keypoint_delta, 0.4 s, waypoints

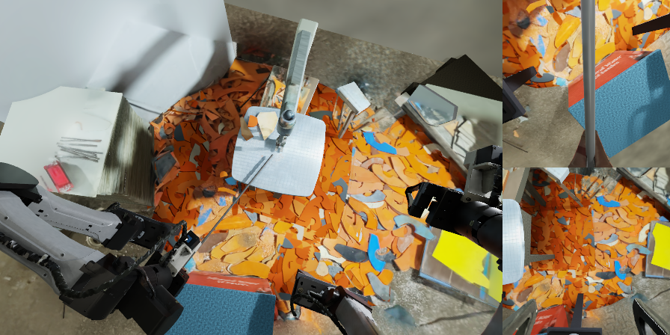R 354 455 58, 14 89 44, 95 0 -30, 93. L -177 646 -101, 23 97 -3, 78 -20 -60, 4. Camera 655, 0 97 26, 100 0 0

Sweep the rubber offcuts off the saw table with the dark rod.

R500500500 L499502500493501505500499499
